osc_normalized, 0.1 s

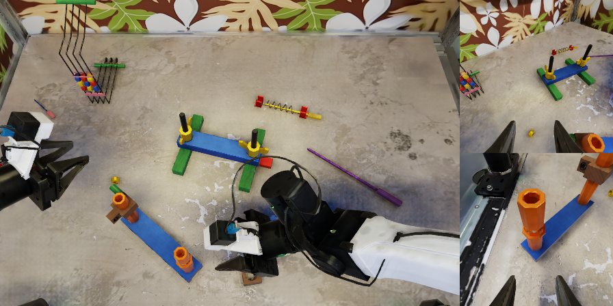R 140 17 77, -9 81 -58, 99 10 -2, 40. L 278 263 188, 69 -60 -41, -65 -76 1, 40. Camera -6 -5 720, 48 1 -88, 1 -100 -1

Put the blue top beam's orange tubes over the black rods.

[-0.014, 0.022, -0.009, 0.009, 0.009, 0.009, 0.11, 0.000, 0.000, 0.000, 0.000, 0.000, 0.000, 0.15]
